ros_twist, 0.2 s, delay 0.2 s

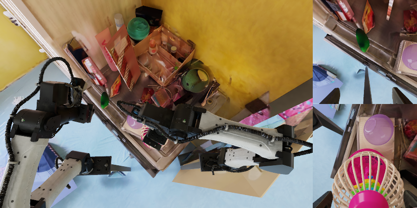R 116 0 205, 16 30 -94, 89 -46 0, 93. L 204 265 221, 47 -12 -87, -26 -97 -1, 67. Camera -35 -1 849, 36 -1 -93, -3 -100 0

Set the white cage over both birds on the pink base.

right_twist: {linear: {x: -0.003, y: -0.073, z: 0.197}, angular: {x: 0.06, y: -0.01, z: 0.00}}
right_gripper: {position: 0.094}
left_twist: {linear: {x: 0.000, y: 0.000, z: 0.000}, angular: {x: 0.00, y: 0.00, z: 0.00}}
left_gripper: {position: 0.068}
